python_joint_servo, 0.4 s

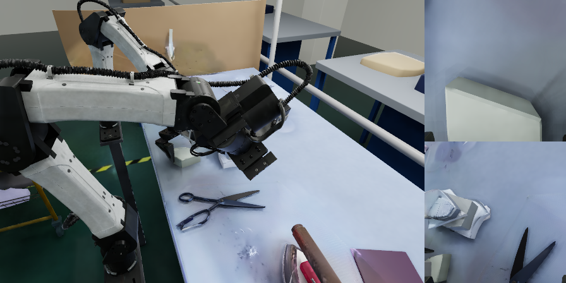R joints -9 70 61 -45 -35 -5, 319 -252 215, 56 49 -66, 28 -87 -41, 94. L joints -52 102 65 -36 4 10, 223 0 39, 12 -25 -96, -89 -46 1, 94. Camera 81 -664 570, 28 76 -59, 94 -34 0
right.servo_j([-0.153, 1.228, 1.066, -0.781, -0.610, -0.090])
right.gripper.move(0.094)
left.servo_j([-0.900, 1.787, 1.127, -0.633, 0.063, 0.180])
left.gripper.move(0.094)

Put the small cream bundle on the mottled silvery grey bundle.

left.servo_j([-0.901, 1.824, 1.123, -0.616, 0.048, 0.173])
left.gripper.move(0.081)
